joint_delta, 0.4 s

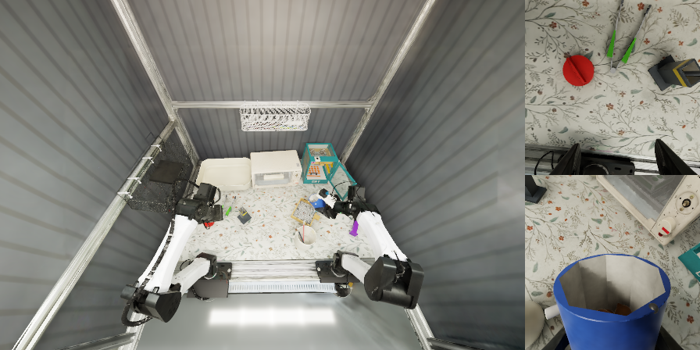R joints -12 63 44 -41 -41 -59, 268 -247 165, 50 57 -66, 81 -56 13, 61. L joints -13 58 64 -77 -7 -21, 196 282 206, 32 5 -94, 16 -99 1, 60. Camera -115 49 882, 63 0 -77, -1 -100 -1

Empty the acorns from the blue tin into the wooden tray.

R418514461479512387489 L500500500500500500499
